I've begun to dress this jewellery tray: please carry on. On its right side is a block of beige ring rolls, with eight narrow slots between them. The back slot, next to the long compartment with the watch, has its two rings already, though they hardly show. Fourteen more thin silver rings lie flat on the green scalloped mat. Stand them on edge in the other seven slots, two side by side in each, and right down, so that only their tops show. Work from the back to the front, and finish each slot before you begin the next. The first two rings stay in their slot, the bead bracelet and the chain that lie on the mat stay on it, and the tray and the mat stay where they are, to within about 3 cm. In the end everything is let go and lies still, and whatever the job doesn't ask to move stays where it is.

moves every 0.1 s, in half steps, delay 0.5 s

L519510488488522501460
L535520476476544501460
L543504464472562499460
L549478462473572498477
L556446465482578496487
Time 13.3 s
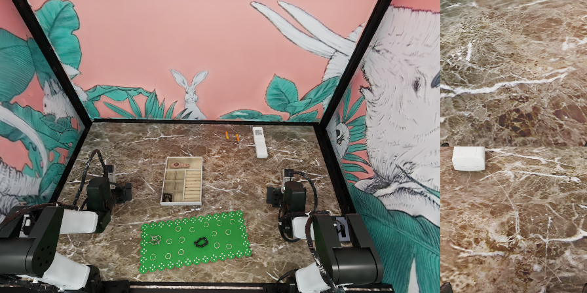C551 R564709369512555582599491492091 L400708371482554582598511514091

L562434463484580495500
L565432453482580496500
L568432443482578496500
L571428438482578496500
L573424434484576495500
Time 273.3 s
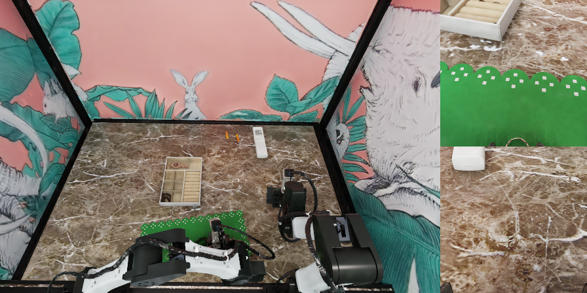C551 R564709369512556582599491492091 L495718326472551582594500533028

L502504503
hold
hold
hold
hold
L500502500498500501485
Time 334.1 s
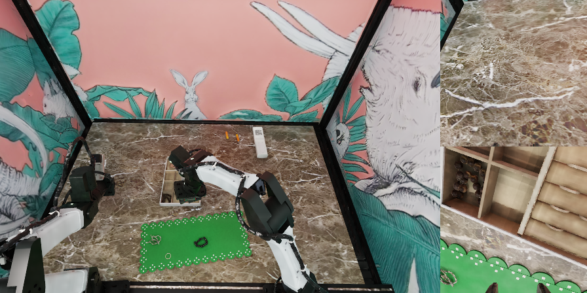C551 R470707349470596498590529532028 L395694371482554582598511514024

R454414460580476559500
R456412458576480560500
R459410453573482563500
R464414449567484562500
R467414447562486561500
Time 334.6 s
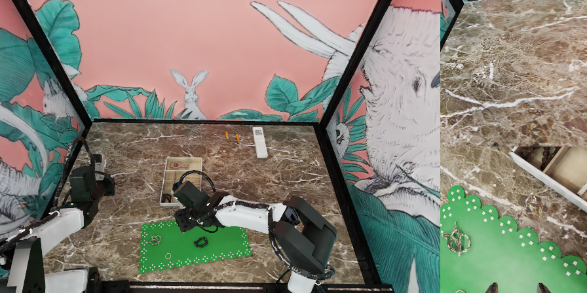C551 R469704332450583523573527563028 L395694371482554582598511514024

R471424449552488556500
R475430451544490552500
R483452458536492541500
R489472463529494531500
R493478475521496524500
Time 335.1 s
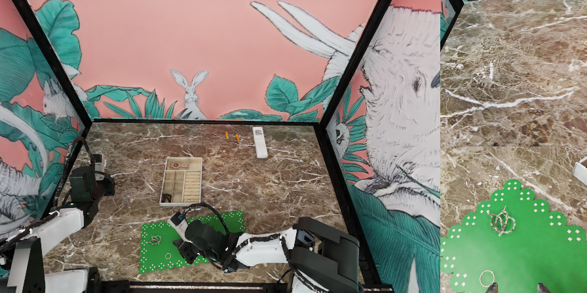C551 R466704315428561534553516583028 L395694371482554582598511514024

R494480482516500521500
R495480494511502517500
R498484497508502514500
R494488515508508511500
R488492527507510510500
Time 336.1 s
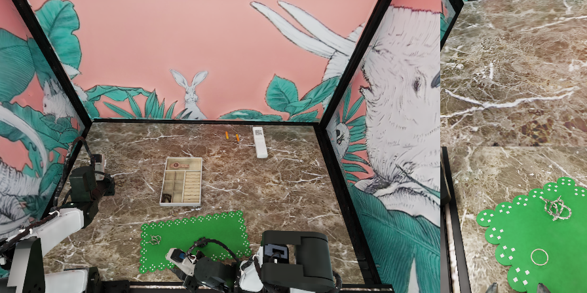C551 R465712299418548531537503593028 L395694371482554582598511514024

R486458518507508520500
R486458518507508520500
R486456518507508520500
R488460517506506518500
R488466511505504514500
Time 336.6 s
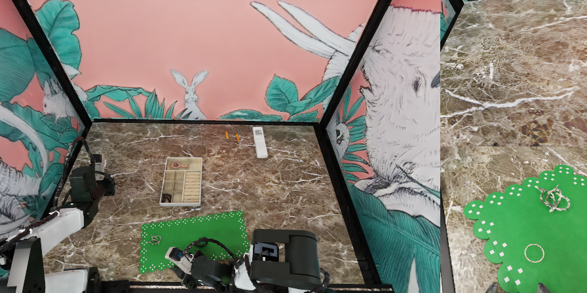C551 R464715301420551533539502592028 L395694371482554582598511514024

R492474506504502512500
R494480502503502508500
R497486500
R499494498
R500496497
hold
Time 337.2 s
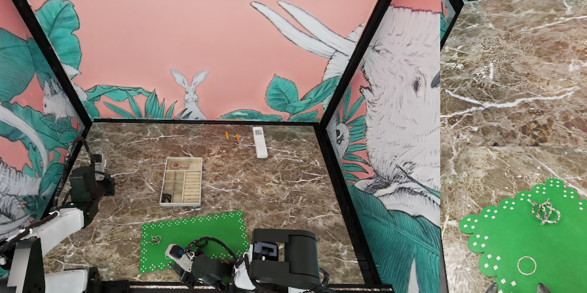C551 R463712304419545536541502591028 L395694371482554582598511514024

hold
hold
R500504497
R500504497
R495512504
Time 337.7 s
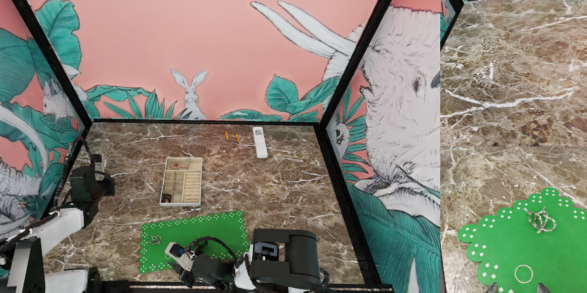C551 R463710304418542538543502590028 L395694371482554582598511514024

R490518510499502496500
R484526515498502494500
R479532519498504494500
R485540519498504491500
R489542518497504490500
R491540517498504491500
R491538514498502491500
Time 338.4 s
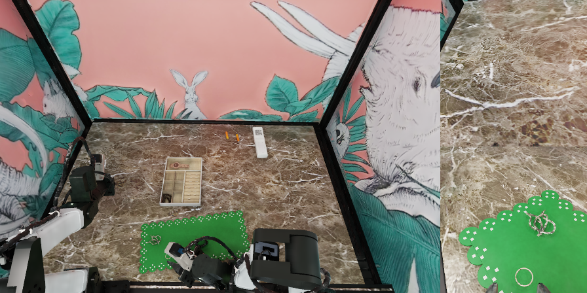C551 R462710305418542538543502590028 L395694371482554582598511514024

R494540512497502490500
R497534510498502491500
R499532508497502492500
R502534506498502491500
R505532506498500491500
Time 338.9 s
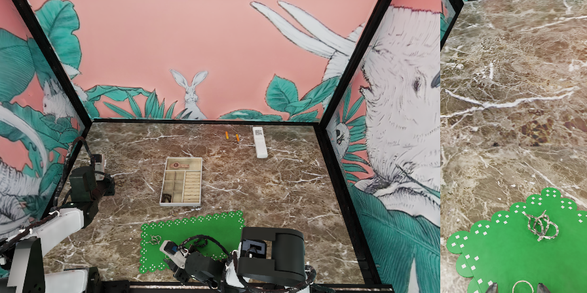C551 R458714307419544539544501590028 L395694371482554582598511514024

R505526506498502494500
R504522505498502494500
R504520505498500494500
R504520505
R504520505
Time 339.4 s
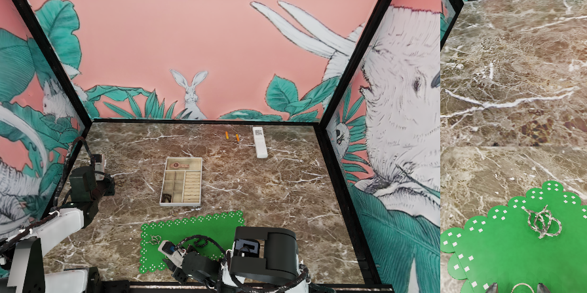C551 R457717308421546540545500589028 L395694371482554582598511514024

R502518503
R500514500
R500508497
R500506497
R502504499
R502504499
R502504499
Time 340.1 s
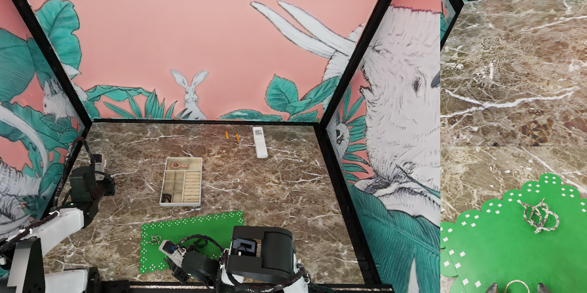C551 R458719309422548540546500589028 L395694371482554582598511514024

R502504499
R502504499
R502504499
R503504498
R503504498
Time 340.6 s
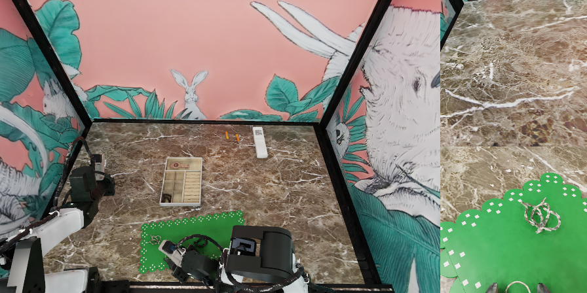C551 R457719309422548540545500589028 L395694371482554582598511514024

R503504498
R502502499499500498485
R500500500499500498485
R501500502499502498492
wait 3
R501486502500502500506
R502472503
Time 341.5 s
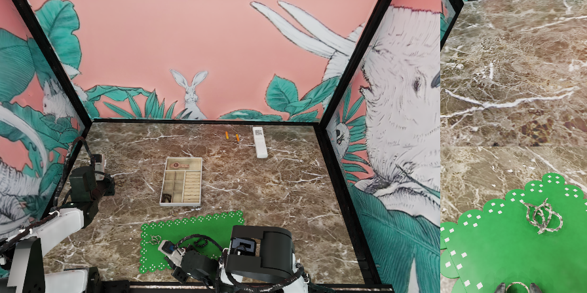C551 R457719309422548539545500590018 L395694371482554582598511514024

R505460506
R503448513498504504500
R505442529492508506500
R507442542487512503500
R508444557478518497500
R510446563471520492500
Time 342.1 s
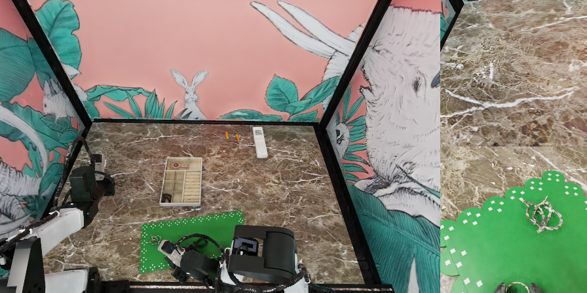C551 R458719308423551539545499590018 L395694371482554582598511514024

R523464563458524482500
R539484558450524470500
R551500547440528460500
R559508538434530457500
R565508529428532455500
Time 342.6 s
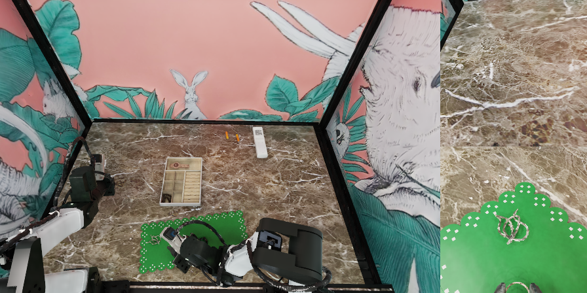C551 R460711316428555541551503586018 L395694371482554582598511514024

R571516524422536451500
R578522516416538449500
R579518508412542447500
R570506512415544451500
R557498519420544458500
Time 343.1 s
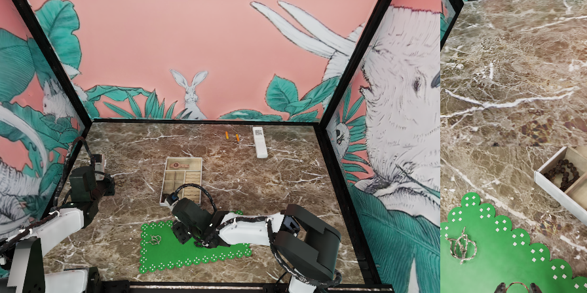C551 R465704332447577534569516571018 L395694371482554582598511514024

R545498526429542466500
R537500529435542471500
R527508529449534479500
R519512525458530484500
R513516517470522490500
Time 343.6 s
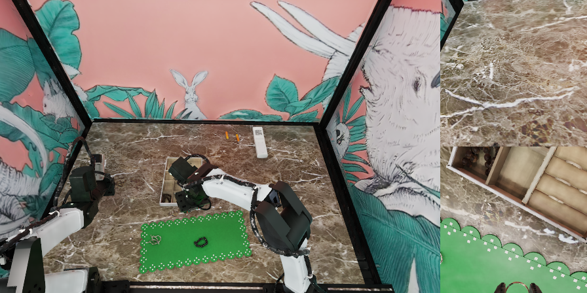C551 R474704345475597505589520541018 L395694371482554582598511514024

R507518515478516494500
R503522508485510497500
R499526506489506498500
R502532496488504497500
R502534493489504496500
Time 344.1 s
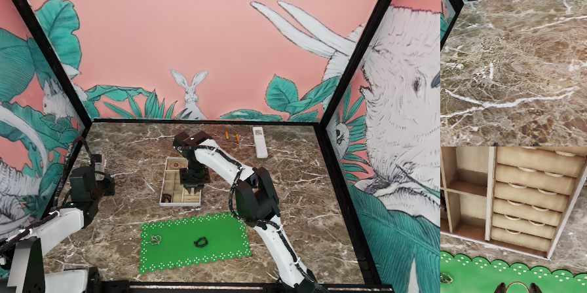C551 R477704359484597484598518513018 L395694371482554582598511514024

R503532490489502496500
R503528490489502496500
R503524490490502497500
R503520490490502497500
R504512492492502499500
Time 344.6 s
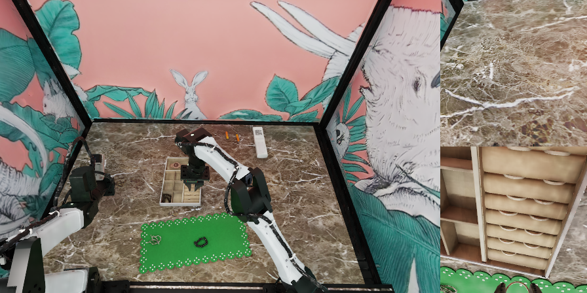C551 R477708363485597480598517508018 L395694371482554582598511514024

R504512492493502498500
R502510493494502499500
R502508493494502499500
R502510493494502499500
R502510493494502499500
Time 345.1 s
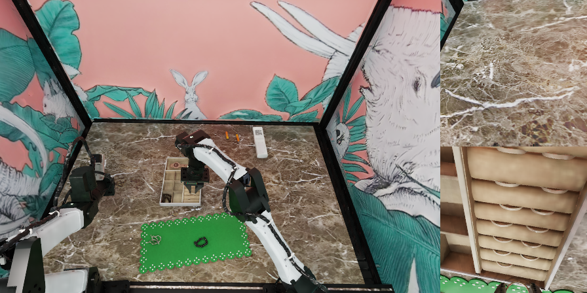C551 R477711363487596477599515507018 L395694371482554582598511514024

R502510493494502499500
R504508495
R504506495
R502504496
R502502496
hold
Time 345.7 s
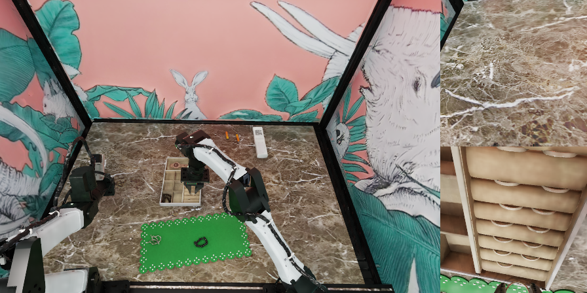C551 R477712363486596477599516507018 L395694371482554582598511514024

hold
R498496501
R498496501
R498496501
R502496499
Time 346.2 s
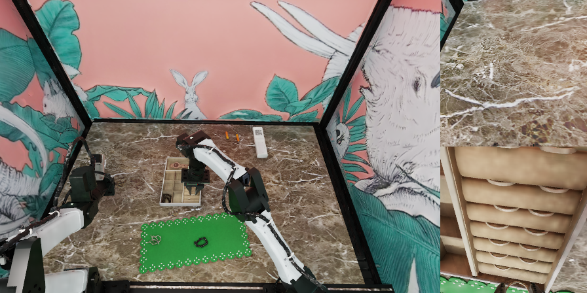C551 R477713362487596475599515506018 L395694371482554582598511514024

R502496496499500498500
R503494498
R498490501
R497490502
R497490502
R496490505
R498490504
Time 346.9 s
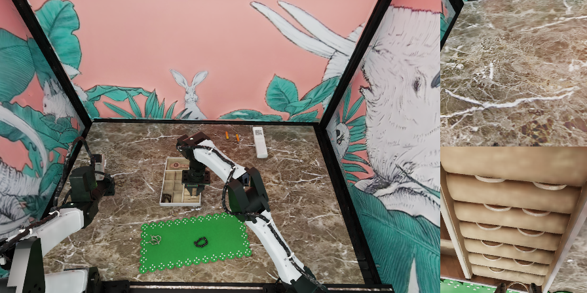C551 R478714361488595473599514505018 L395694371482554582598511514024

R498492504
hold
hold
R502510499499500498500
R502522496498500497500
